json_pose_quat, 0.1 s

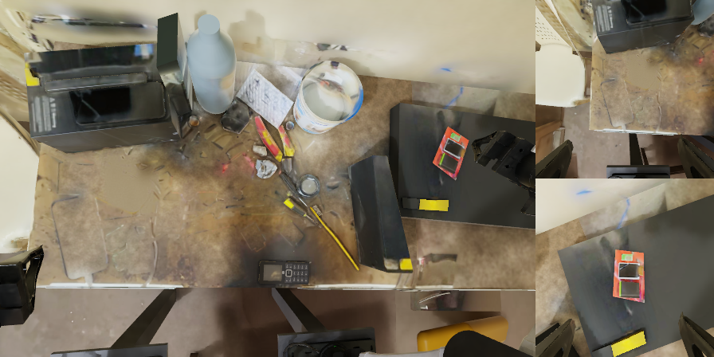R 417 -516 197, 46 -22 -86, -44 -90 -1, 91. L 270 271 302, 47 0 -88, -2 -100 -1, 92. Camera 303 4 701, 14 -14 -98, -3 -99 14
{"right": {"position": [0.417, -0.516, 0.197], "rotation": [0.055, 0.940, -0.220, 0.257], "gripper": 0.091}, "left": {"position": [0.270, 0.271, 0.302], "rotation": [0.004, -0.970, 0.012, -0.242], "gripper": 0.092}}

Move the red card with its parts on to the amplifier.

{"right": {"position": [0.414, -0.517, 0.197], "rotation": [0.060, 0.938, -0.227, 0.254], "gripper": 0.092}}
